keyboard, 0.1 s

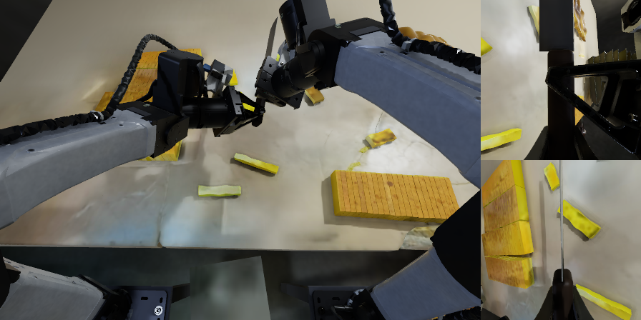R 44 399 365, -40 82 41, 85 50 -15, 16. L 31 398 313, 84 43 33, 49 -87 -10, 24. Camera 557, -1 89 45, 100 1 0

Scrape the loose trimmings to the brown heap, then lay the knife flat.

R> d1 f1 s1 x16 L> r1 w1 z18
